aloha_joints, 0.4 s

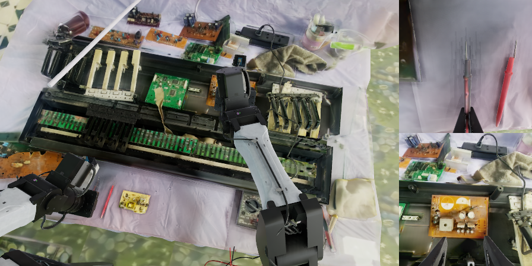R joints 27 136 116 -24 18 14, 587 -73 127, 75 3 -66, 7 -100 4, 46. L joints -15 78 33 -39 0 -16, 201 258 18, 11 -2 -99, 3 -100 2, 5. Camera 136 -75 828, 39 10 -92, 24 -97 0
[-0.256, 1.358, 0.572, -0.676, -0.004, -0.287, 0.06, 0.463, 2.377, 2.029, -0.419, 0.315, 0.237, 0.48]

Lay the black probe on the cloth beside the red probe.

[-0.241, 1.372, 0.555, -0.635, -0.024, -0.270, 0.00, 0.455, 2.447, 2.103, -0.430, 0.318, 0.217, 0.50]
